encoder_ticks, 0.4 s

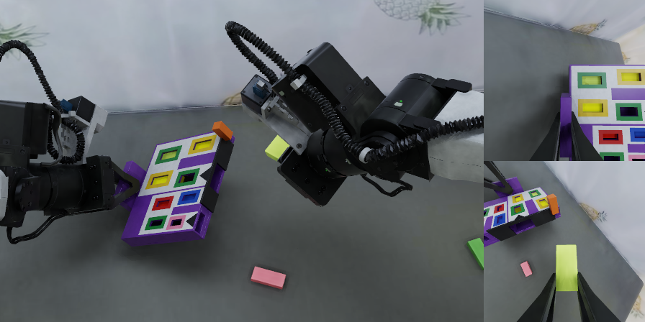R joints 47 83 64 -40 13 -7, 274 -71 161, 51 21 -84, 70 -66 26, 28. L joints -11 91 36 2 35 -14, 319 154 58, 39 -65 -66, -29 -76 58, 12. Camera -183 35 808, 58 -4 -81, -7 -100 0
2585,2997,2775,1595,2200,1966,28,1928,3079,2457,2071,2442,1889,12

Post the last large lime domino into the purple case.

2632,3047,2853,1537,2163,1927,0,1928,3079,2457,2071,2442,1889,0
